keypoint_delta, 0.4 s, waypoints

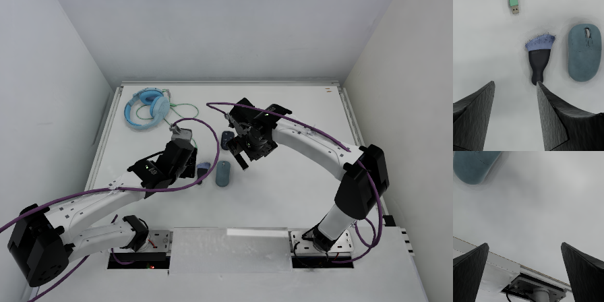R 91 699 355, -13 97 20, 82 -1 58, 87. L -145 731 353, 12 70 70, 99 -1 -16, 48. Camera 856, 0 87 49, 100 0 0

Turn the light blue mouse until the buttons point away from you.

R499500502499501494505501501 L495497493507514482499511491
